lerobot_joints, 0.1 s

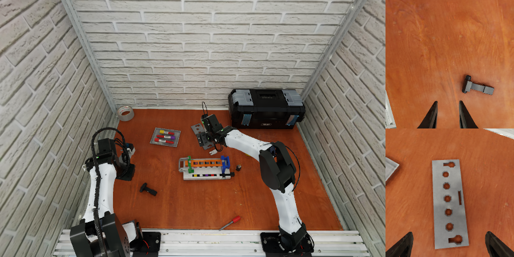R joints 36 127 100 -25 11 9, 483 0 78, 59 19 -79, 36 -93 5, 86. L joints 19 68 53 -57 10 28, 244 356 128, 33 -6 -94, -18 -98 0, 25. Camera -118 80 895, 62 0 -78, 0 -100 1
{"right_j1.pos": 35.7, "right_j2.pos": 126.7, "right_j3.pos": 99.8, "right_j4.pos": -25.5, "right_j5.pos": 11.5, "right_j6.pos": 9.3, "right_grip.pos": 92, "left_j1.pos": 19.1, "left_j2.pos": 68.4, "left_j3.pos": 52.5, "left_j4.pos": -56.6, "left_j5.pos": 10.2, "left_j6.pos": 27.9, "left_grip.pos": 27}

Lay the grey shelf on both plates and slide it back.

{"right_j1.pos": 34.3, "right_j2.pos": 129.8, "right_j3.pos": 102.2, "right_j4.pos": -21.4, "right_j5.pos": 7.2, "right_j6.pos": 7.0, "right_grip.pos": 92, "left_j1.pos": 19.2, "left_j2.pos": 67.8, "left_j3.pos": 52.8, "left_j4.pos": -55.6, "left_j5.pos": 10.9, "left_j6.pos": 27.7, "left_grip.pos": 28}
